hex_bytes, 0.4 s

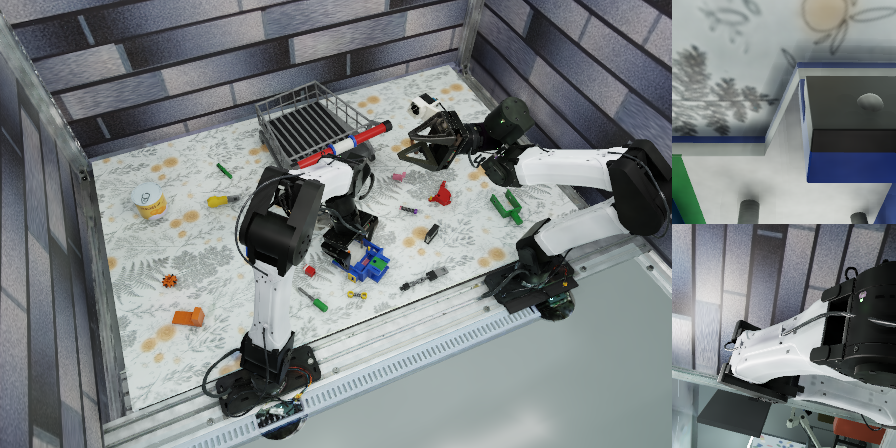R 134 635 643, -93 -18 -33, -22 97 7, 56. L 43 923 596, 22 97 -14, 60 -2 80, 81. Camera 955, 0 81 59, 100 0 0

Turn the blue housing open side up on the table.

80080080080080080069380580E8007EA8057EB001
